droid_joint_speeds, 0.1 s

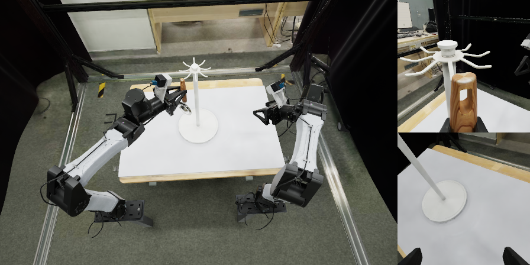R joints -25 79 76 -63 -51 -44, 321 -312 274, 57 60 -57, 59 -77 -22, 80. L joints -34 81 67 12 20 0, 355 1 372, 59 -81 -5, -81 -59 2, 23. Camera -151 -49 997, 47 0 -88, -5 -100 -2

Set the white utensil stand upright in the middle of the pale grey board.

[0.00, 0.02, 0.03, -0.02, 0.00, -0.01, 0.16, 0.00, 0.00, 0.00, 0.00, -0.01, 0.00, 1.00]
